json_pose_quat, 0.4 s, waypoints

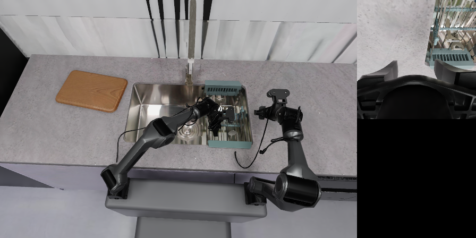R 307 -348 361, 57 2 -82, -1 100 1, 58. L 325 -150 173, 6 -27 -96, 100 1 6, 25. Camera -193 18 1177, 48 3 -87, 4 -100 -1
{"right": {"position": [0.307, -0.348, 0.361], "rotation": [0.301, -0.004, 0.953, 0.009], "gripper": 0.058}, "left": {"position": [0.325, -0.150, 0.173], "rotation": [0.120, 0.699, 0.701, -0.076], "gripper": 0.025}}

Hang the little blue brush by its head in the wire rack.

{"right": {"rotation": [0.302, -0.004, 0.953, 0.009], "gripper": 0.059}, "left": {"position": [0.319, -0.156, 0.167], "rotation": [0.113, 0.699, 0.699, -0.105], "gripper": 0.000}}
